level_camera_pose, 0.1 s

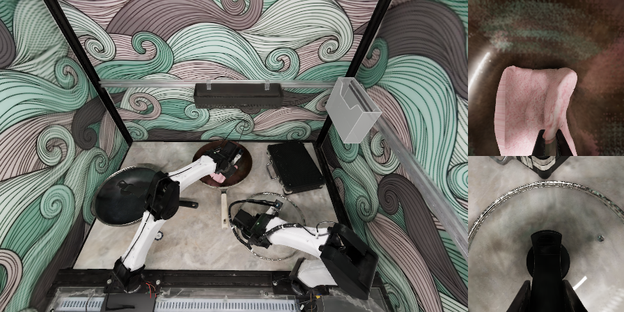R 139 808 335, 34 75 56, 82 6 -57, 32. L -45 805 615, 6 85 53, 72 33 -61, 9. Camera 880, -1 76 65, 100 1 0
R535702334534575556582506443032 L489701404506585553572533439009

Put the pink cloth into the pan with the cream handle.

R537704331537577552582499443000 L489700404506584554572534439000
